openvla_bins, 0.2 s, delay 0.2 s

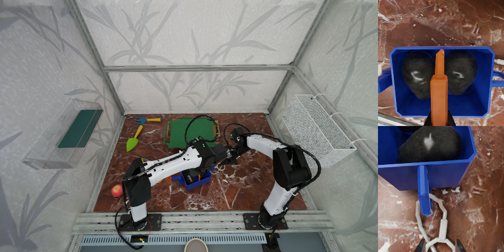R 172 206 881, -67 59 45, -27 -76 59, 29. L 38 214 772, -11 41 90, 93 -28 24, 12. Camera 882, -1 -65 -76

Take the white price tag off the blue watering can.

130 129 132 130 139 126 80 129 128 129 128 128 128 0
